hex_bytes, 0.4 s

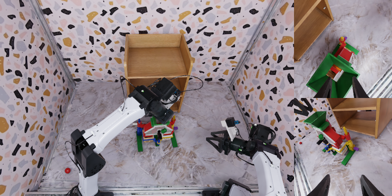R 307 694 353, -74 41 54, 67 34 66, 49. L 89 622 419, 34 88 33, 69 0 -73, 32. Camera 883, 1 77 64, 100 -2 0

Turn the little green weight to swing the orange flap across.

80080080080080080072484FC1A8118DD8CB498FFF
